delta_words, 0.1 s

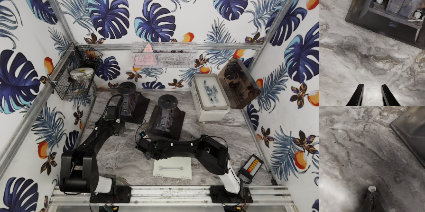R -50 878 376, -18 85 49, 82 -14 55, 4. L -242 797 463, -8 89 44, 98 0 17, 25. Camera 893, 1 78 63, 100 -1 0

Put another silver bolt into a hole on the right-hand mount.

R left 8 up 7 away 2 tipleft 2 close 4 L right 0 tipaway 0 open 1
